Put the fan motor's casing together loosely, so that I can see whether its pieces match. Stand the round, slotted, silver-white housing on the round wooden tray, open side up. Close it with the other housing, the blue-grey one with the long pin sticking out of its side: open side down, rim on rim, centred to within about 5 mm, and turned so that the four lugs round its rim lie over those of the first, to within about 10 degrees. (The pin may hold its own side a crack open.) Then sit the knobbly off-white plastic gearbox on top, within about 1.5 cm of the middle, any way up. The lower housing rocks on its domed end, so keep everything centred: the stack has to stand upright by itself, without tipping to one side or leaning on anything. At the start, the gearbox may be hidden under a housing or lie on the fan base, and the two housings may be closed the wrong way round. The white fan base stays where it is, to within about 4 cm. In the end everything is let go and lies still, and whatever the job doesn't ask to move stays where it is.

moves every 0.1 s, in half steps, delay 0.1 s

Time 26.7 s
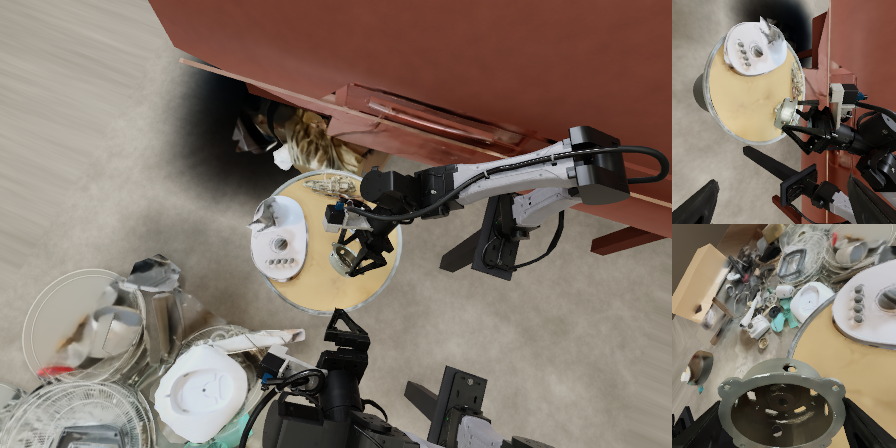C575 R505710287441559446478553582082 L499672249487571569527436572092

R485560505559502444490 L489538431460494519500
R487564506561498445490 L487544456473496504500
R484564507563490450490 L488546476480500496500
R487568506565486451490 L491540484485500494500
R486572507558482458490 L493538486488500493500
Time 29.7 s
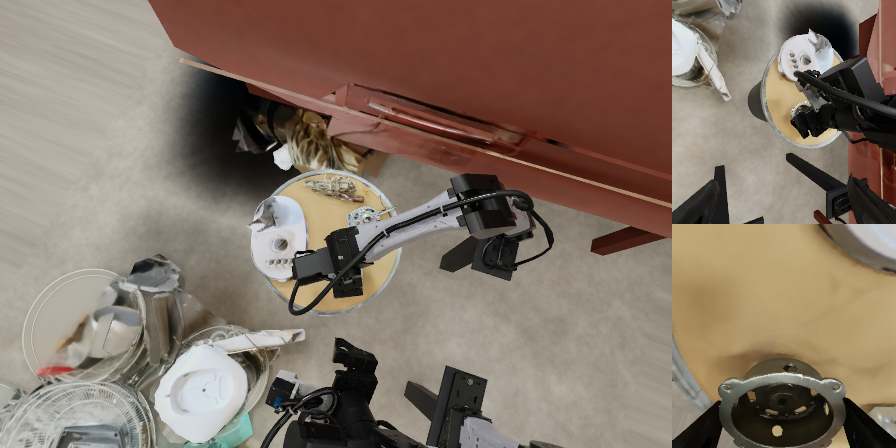C575 R506741285502600500487500599082 L498676238475582552531456584092

R499506502
R499508502
R499510502
R501512503
R501512503
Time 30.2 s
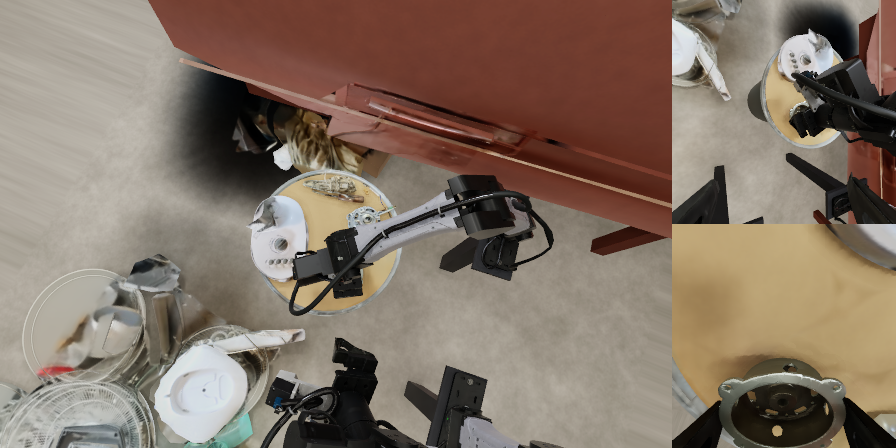C575 R506742285502600500487500599082 L498676238475582552531456584092

R500500500
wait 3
R500500500500500500514
R500500500500500500511
R500500500500500500509
hold
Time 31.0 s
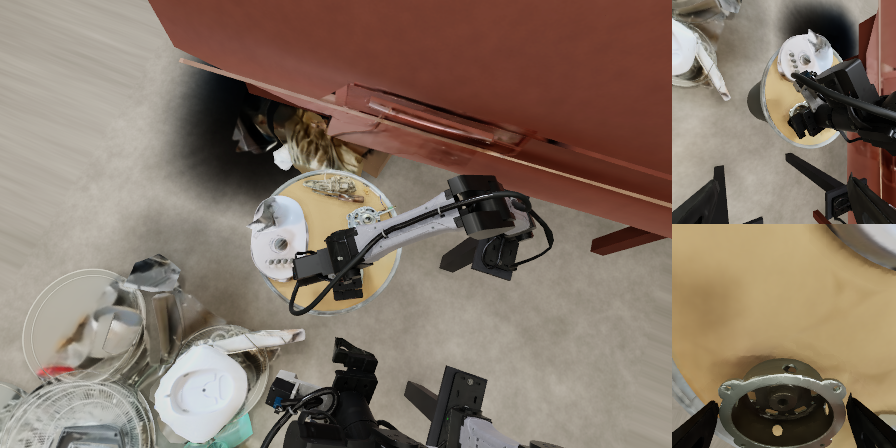C575 R506742285502600500487500599091 L498676238475582552531456584092

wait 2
R498482499
R500466500
R497432501
R487398499497500507500
R489380511500522515500
R499374525504546523500
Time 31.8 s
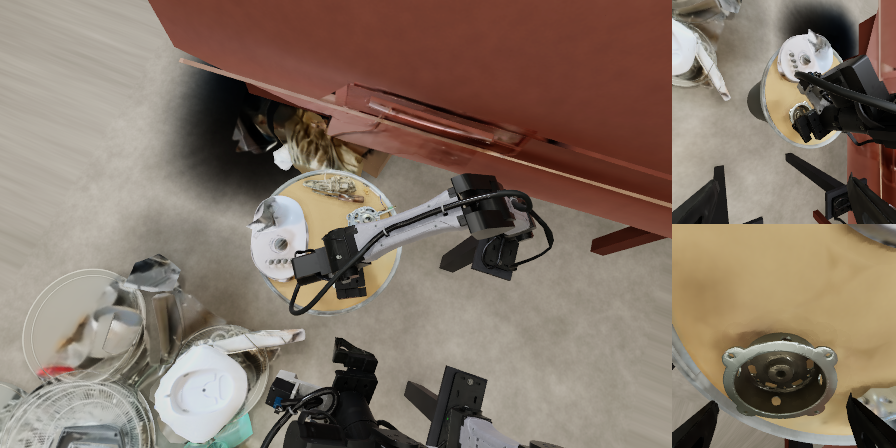C575 R508737286508600502487499599091 L498676238475582552531456584092

R508382540509570527500
R513394548512586530500
R524420559510596528500
R537444564510600523500
R539458565510602523500
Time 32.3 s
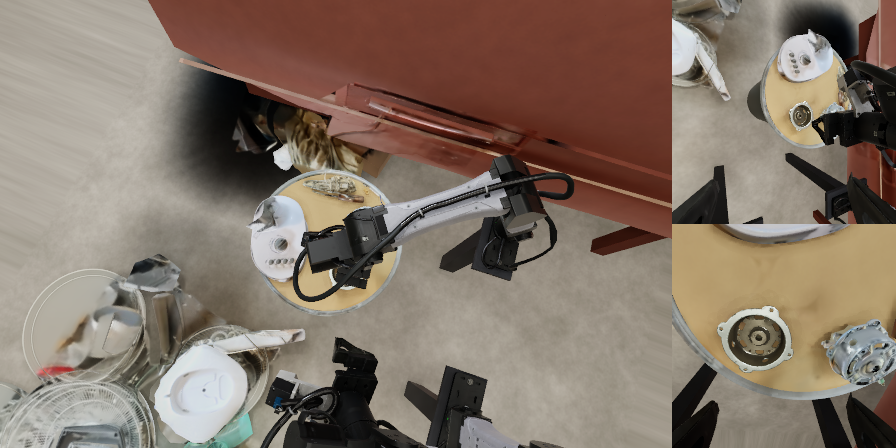C575 R512720292497600507527494596091 L498676238475582552531456584092

R533460563509602527500
R529462561508602533500
R529466563507602535500
R528472561505600536500
R526478560505600536500
